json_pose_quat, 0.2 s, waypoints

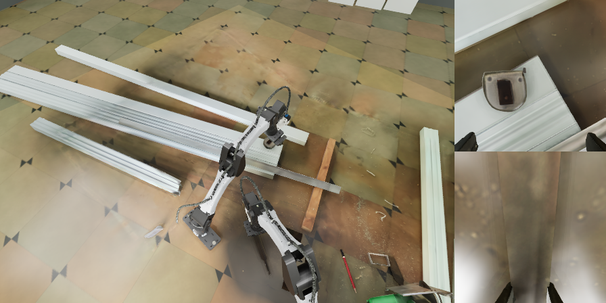R 163 116 16, -1 -2 -100, 89 -45 0, 29. L 540 345 162, 38 -4 -92, -10 -100 0, 93. Camera -164 -40 1095, 41 42 -81, 72 -70 0
{"right": {"position": [0.163, 0.116, 0.016], "rotation": [0.005, 0.852, 0.523, -0.009], "gripper": 0.029}, "left": {"position": [0.540, 0.345, 0.162], "rotation": [0.011, 0.979, -0.047, 0.197], "gripper": 0.093}}

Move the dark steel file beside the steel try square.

{"right": {"position": [0.161, 0.119, 0.013], "rotation": [0.005, 0.852, 0.523, -0.007], "gripper": 0.000}}
